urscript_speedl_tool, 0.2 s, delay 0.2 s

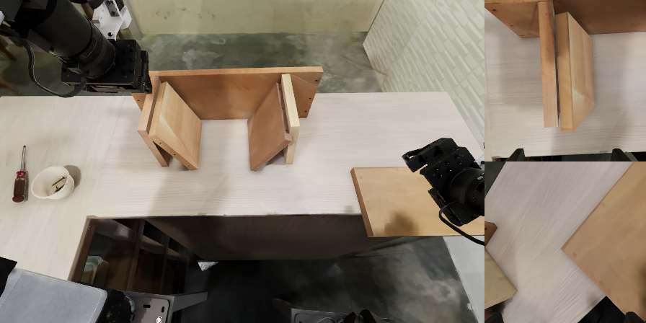R 328 379 180, 9 79 61, 63 43 -65, 82. L -200 290 309, 1 92 39, 100 1 -3, 59. Camera 578, -1 88 48, 100 1 0

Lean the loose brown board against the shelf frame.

speedl(in_tool([0.029, 0.102, -0.017, 0.02, 0.14, 0.30]), a=5) # right
rq_move(18) # right
speedl(in_tool([0.000, 0.000, 0.000, 0.00, 0.00, 0.00]), a=5) # left
rq_move(93) # left
